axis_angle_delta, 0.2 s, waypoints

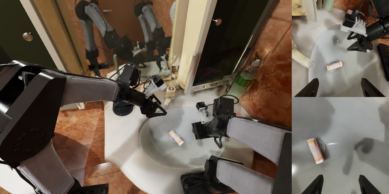R 207 -281 2, 42 -4 -91, 6 -100 7, 60. L 273 -98 113, -9 -85 -53, -94 -10 32, 70. Camera -51 3 557, 66 -8 -75, -11 -99 0

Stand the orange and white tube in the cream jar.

right position: 0.9 4.7 -3.7; rotation: 0.21 0.06 0.97 16.1; gripper: 5.9
left position: 0.0 0.0 0.0; rotation: 0.73 0.61 -0.31 0.1; gripper: 7.0
